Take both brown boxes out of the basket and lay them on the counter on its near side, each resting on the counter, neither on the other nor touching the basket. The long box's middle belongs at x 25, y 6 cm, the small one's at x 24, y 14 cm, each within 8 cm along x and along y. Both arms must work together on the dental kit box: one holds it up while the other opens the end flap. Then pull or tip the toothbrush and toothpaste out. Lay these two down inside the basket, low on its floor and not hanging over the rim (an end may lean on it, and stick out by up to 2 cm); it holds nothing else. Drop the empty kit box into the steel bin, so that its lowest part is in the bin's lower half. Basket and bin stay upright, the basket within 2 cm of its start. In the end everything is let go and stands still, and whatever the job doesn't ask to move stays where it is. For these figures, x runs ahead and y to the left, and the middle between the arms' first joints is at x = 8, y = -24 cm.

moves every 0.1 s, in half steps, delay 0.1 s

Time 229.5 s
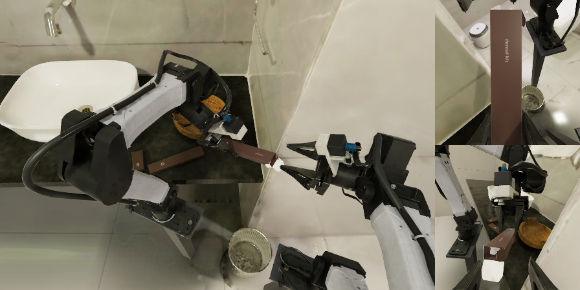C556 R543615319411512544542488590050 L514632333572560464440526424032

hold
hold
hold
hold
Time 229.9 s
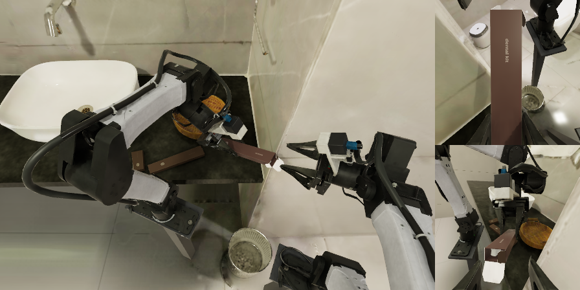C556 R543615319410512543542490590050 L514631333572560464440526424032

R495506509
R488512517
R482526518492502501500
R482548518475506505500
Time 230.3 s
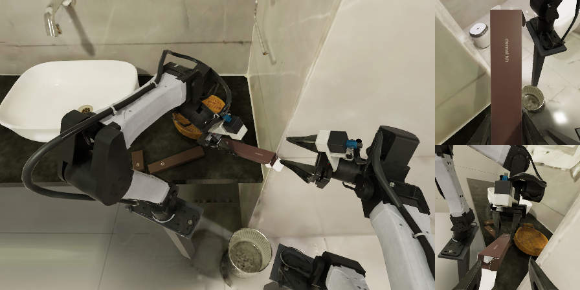C556 R541612321409509541539477589050 L514631333572560464440526424032

R493544521473508507500
R505536523475508505500
R513530522477508503500
R516522520484508502500
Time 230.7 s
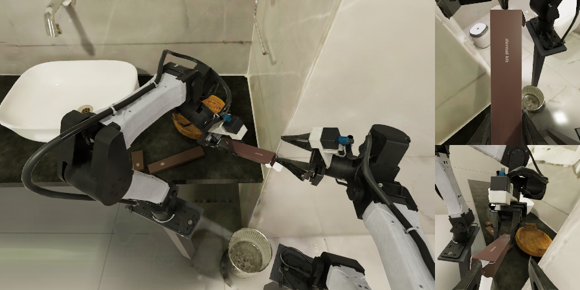C556 R540615323409510541539485591050 L514631333572560464440526424032

R518504518496506500500
R520498519500508496500
R518500516503510494500
R516502516505510493500
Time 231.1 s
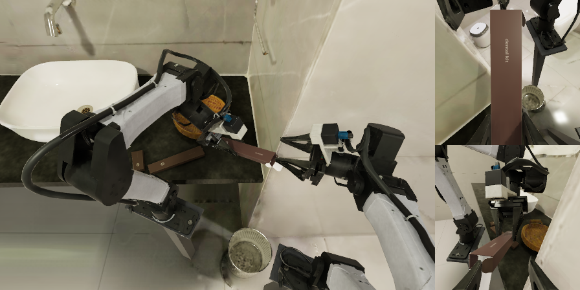C556 R541616324408510538538492592050 L514631334572560464440526424032

R507506505503510494500
R499510496503510494500
R492514485501510494500
R485528478492510497500 L498504500
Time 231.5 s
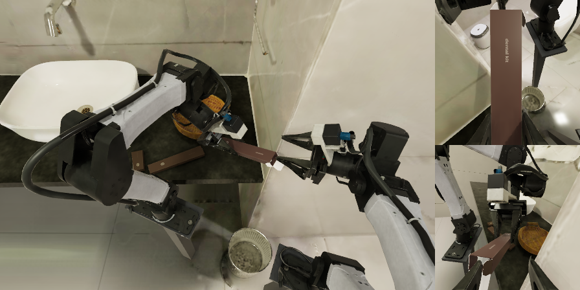C556 R541614323409510540539484591050 L514631334572559464440527424032

R488534484488508501500 L498504500
R495532495486508502500 L498504500
R502530502484508502500 L498504500
R501530504486508500500 L498504500
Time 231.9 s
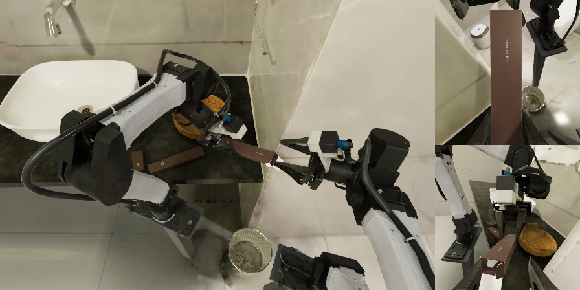C556 R539614321409510541539484591050 L514631334572559464440527424032

R502528502488508501500 L500504500
R502528502488508501500 L500504500
R500520502490506501500 L498504498
R500510502494504499500 L498504498
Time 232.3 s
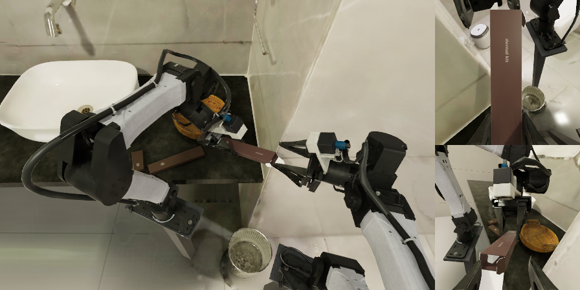C556 R539617321410511543541488590050 L514631334572560464440527424032

R500506502
R502504502
R500504500
hold
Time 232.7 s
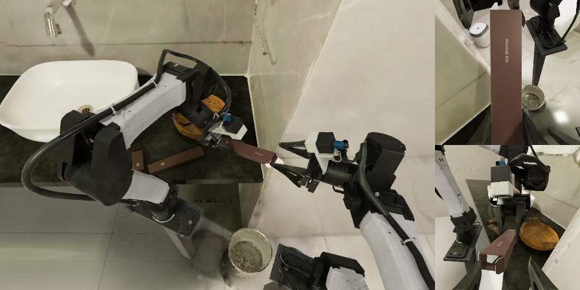C556 R539618321411512544542489590050 L513632334571560464440526424032

hold
R498502502
R495500505
R493500507
R491502509
R495502507
R499504506
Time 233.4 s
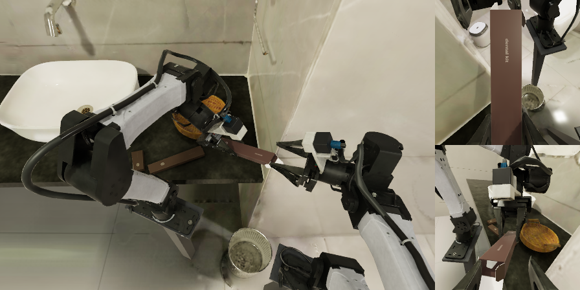C556 R538617321410512543541488590050 L513632333571561464440526424032

R500502504
R500502504
R500502504
R501502504
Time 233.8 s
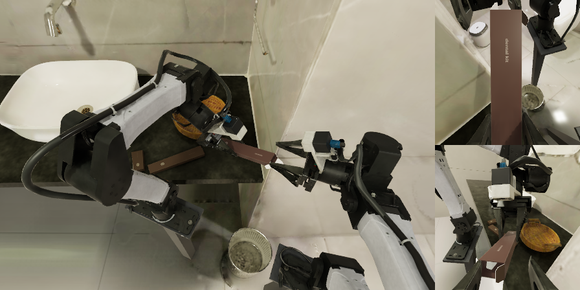C556 R538617321410512543542489590050 L513632333571561464440526424032

R501502504
R501502504
R501502504
hold
hold
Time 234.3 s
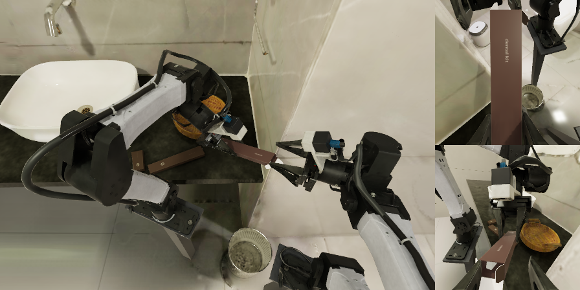C556 R538618321410512543542489590050 L513632333571561464440525424032

L502496498
L502496498
R504498500 L502496498
R506496497
R510496497
R514496500 L502496498
R512490499506498499500 L502494500
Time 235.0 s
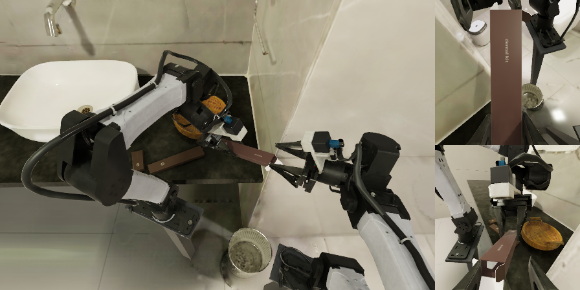C556 R538619321410513542542492591050 L513632333570562464440525424032

R510490501508500499500 L502494500
R510488501508500499500 L504492500
R508488501508500499500 L504494500
R508490501506502499500 L502494500
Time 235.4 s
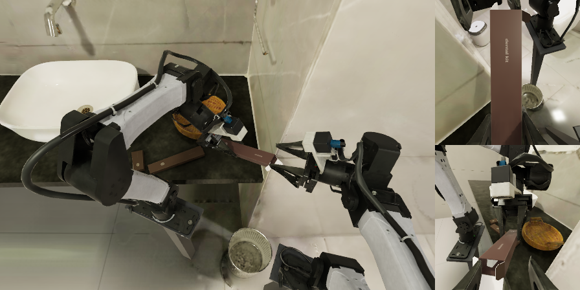C556 R538618321410512542541492591050 L513632333570561464440525424032

R508490501506502499500 L502494500
R508492503506502499500 L502496500
R506492503506502499500 L502496502
R504494502
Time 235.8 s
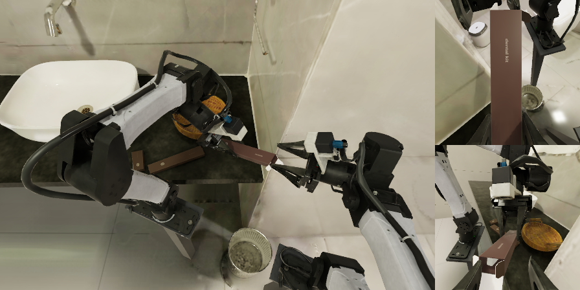C556 R539618321410511541540490591050 L513632333571560464440525424032

R503496504
R501498504
hold
hold
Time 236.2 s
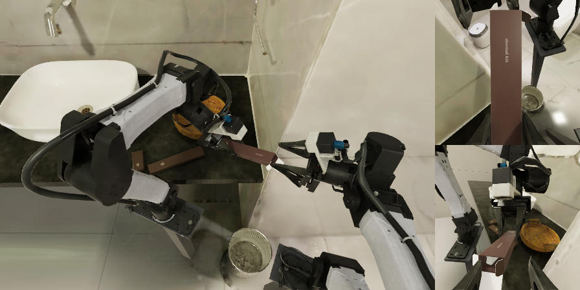C556 R539617321410511542541489591050 L514632333572560464440525424032

hold
hold
R500500504
R501500506
R499502508
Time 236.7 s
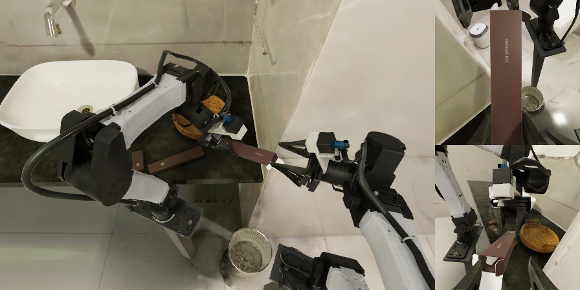C556 R539617321410511542541488590050 L514631333572559464441525424032

R497504510
R497506508
R497508506492502501500
R498510502492500501500
